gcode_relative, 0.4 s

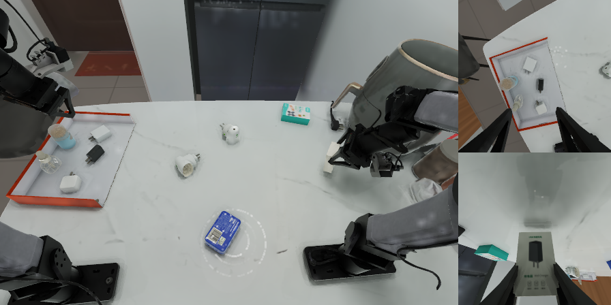R 257 -353 80, 31 32 -89, -82 57 -8, 47. L 350 361 195, 30 -7 -95, -40 -92 -5, 70. Camera -84 -2 563, 60 -8 -79, -9 -100 4

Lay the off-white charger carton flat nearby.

T1 G91 G1 X16.9 Y22.2 Z9.2 A-24.8 B6.9 C15.0 S45.2
T2 G91 G1 X43.2 Y4.8 Z-81.5 A1.0 B8.3 C-13.4 S67.6
